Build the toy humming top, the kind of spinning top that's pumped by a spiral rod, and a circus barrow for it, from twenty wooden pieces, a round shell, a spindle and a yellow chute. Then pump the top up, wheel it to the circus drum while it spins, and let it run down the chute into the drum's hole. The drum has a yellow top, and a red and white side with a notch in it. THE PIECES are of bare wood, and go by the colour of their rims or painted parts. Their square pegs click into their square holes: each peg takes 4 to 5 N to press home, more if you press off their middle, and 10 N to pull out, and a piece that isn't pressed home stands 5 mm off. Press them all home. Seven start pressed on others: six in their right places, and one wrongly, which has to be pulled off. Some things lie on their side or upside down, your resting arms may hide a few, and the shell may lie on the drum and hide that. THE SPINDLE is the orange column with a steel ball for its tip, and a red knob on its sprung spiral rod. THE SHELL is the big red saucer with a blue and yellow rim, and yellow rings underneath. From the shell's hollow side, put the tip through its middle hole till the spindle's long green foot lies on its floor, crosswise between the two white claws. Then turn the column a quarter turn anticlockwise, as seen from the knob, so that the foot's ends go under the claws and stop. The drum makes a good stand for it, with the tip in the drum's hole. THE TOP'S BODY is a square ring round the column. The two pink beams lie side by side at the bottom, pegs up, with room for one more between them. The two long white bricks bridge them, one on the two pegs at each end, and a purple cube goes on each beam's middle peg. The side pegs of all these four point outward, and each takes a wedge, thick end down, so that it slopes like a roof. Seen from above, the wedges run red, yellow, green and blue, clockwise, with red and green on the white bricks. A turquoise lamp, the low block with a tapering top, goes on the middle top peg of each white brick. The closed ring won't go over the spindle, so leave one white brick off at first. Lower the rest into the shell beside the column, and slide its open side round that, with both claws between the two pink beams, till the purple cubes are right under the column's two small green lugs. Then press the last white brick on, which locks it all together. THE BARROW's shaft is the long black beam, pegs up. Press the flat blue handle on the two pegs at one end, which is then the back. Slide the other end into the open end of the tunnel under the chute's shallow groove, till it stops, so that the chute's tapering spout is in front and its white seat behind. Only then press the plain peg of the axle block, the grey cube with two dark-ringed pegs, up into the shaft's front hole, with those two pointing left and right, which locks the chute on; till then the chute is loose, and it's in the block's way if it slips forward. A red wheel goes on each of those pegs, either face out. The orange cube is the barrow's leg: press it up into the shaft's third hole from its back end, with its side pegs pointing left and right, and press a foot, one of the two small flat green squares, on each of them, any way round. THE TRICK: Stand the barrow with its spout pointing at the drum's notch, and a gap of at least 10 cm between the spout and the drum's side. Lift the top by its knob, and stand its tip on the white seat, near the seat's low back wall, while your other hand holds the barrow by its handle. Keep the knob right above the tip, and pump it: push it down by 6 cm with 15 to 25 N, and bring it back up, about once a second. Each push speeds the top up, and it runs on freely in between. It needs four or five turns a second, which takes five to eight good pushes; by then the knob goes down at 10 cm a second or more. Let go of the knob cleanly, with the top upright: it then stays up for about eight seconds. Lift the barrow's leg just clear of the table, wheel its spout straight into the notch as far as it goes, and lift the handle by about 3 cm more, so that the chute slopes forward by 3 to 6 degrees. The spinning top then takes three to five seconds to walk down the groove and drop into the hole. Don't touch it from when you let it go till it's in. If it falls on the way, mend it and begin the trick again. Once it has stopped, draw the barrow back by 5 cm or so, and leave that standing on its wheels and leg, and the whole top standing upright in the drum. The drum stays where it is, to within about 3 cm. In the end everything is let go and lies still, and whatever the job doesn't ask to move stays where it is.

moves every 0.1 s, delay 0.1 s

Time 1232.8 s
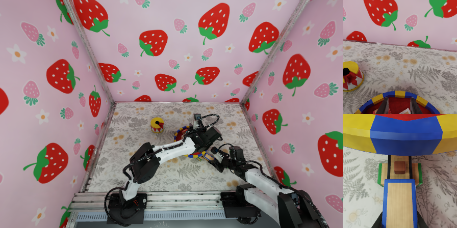C551 R562718333441567545561500580031 L532668370489537592599499513025

L496508491484496504490
L497534499494493506490
L496561502503492510490
L491574501509494512490
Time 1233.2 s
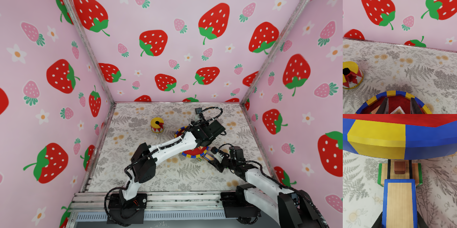C551 R562718333441567545561500580031 L533663370486538592599497517025

L492579500509497512490
L497572498502501512490
L499543497489506509490
L500513496479511506490
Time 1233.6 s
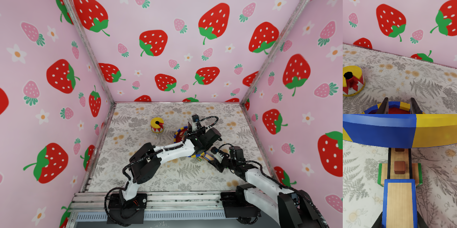C551 R562718333441567545561500580031 L530671371480524595597494522025

L505484496482512504490
L510454496490512500490
L505462496495508499490
L499478496497505501490
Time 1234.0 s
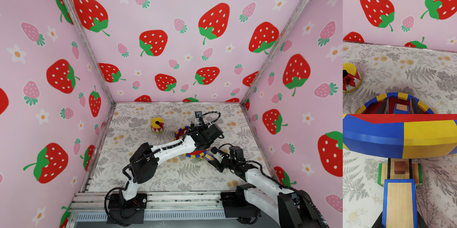C551 R562718333441567545561500580031 L534665370490536593599498512025

L496493496498502502490
L496500498498501502490
L497500498
L497498499
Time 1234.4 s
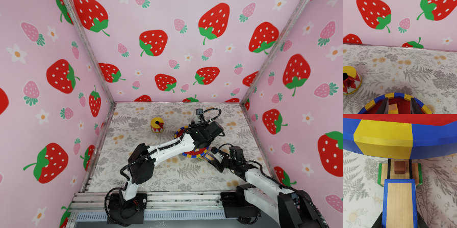C551 R562718333441567545561500580031 L534662369492538592600499509025

L497498499
L498497500
L498497500
L498497500
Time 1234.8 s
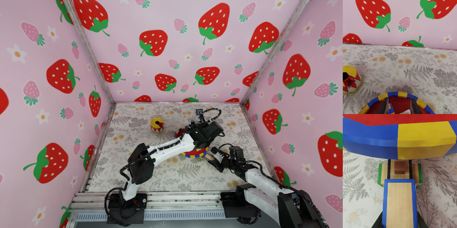C551 R562718333441567545561500580031 L534662369493539592600500508025

L498498500
hold
hold
L500502501
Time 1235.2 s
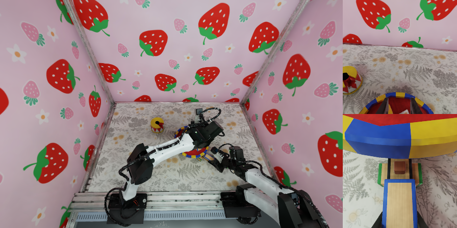C551 R562718333441567545561500580031 L534661369493538592600499508025

L500502501
L500502501
L500502501
L500502501
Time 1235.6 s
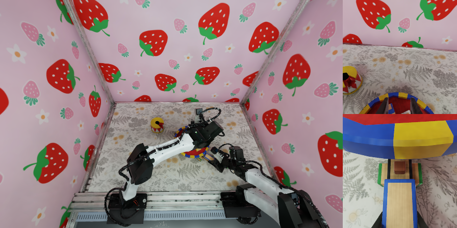C551 R562718333441567545561500580031 L534661369493539592600499508025

L500502500
L500502500
L500502500
hold
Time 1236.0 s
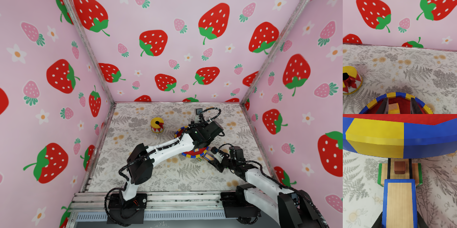C551 R562718333441567545561500580031 L534661369493539592600499508025

hold
hold
L496516496493496503490
L493531492487491504490
